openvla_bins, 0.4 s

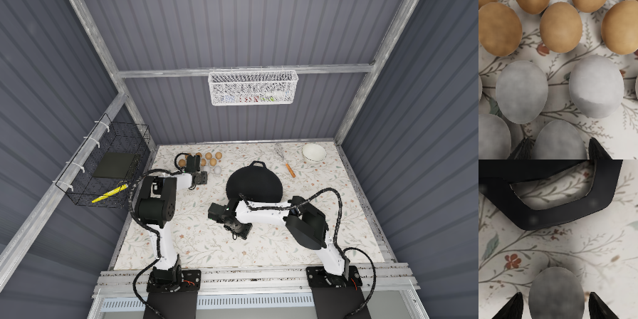R 5 311 864, 12 52 85, 87 35 -34, 55. L -210 96 1051, 1 6 100, 100 -2 -1, 50. Camera 890, -2 -64 -77

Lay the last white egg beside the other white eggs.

127 119 112 128 128 128 153 128 128 101 129 130 130 134
